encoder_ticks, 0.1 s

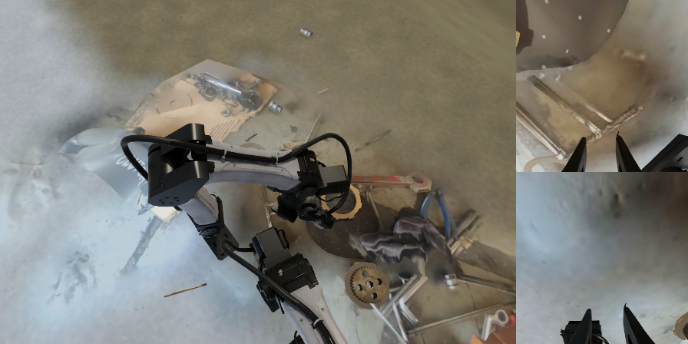R joints 76 82 53 -64 0 -10, 50 -20 77, -1 -4 -100, 100 -6 -1, 27. L joints -29 84 52 -61 2 40, 192 122 72, -5 0 -100, -93 -36 4, 26. Camera 0 0 812, 24 32 -92, 79 -61 0
2918,2984,2654,1325,2052,1934,27,1721,3006,2645,1349,2065,2505,26

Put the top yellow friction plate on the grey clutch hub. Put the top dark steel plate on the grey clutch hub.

2837,3025,2701,1336,2055,1802,28,1835,2948,2611,1340,2048,2567,26
